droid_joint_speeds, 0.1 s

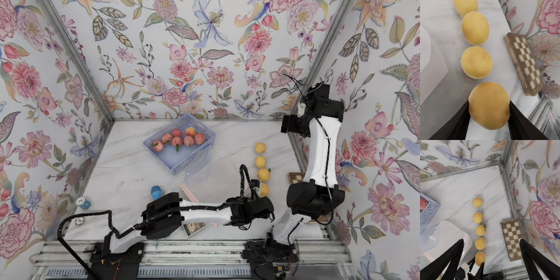R joints -15 101 123 -85 -1 -2, 372 -403 317, 46 -10 -88, -23 -97 0, 92. L joints -79 137 106 -14 -22 -60, 177 -290 60, 49 -57 -65, -32 -82 48, 54. Camera -139 -56 880, 64 -1 -77, 0 -100 0

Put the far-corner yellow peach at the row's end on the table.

[0.00, 0.00, 0.00, 0.00, 0.00, 0.00, 0.01, 0.00, 0.01, -0.06, 0.07, 0.00, 0.00, 0.54]
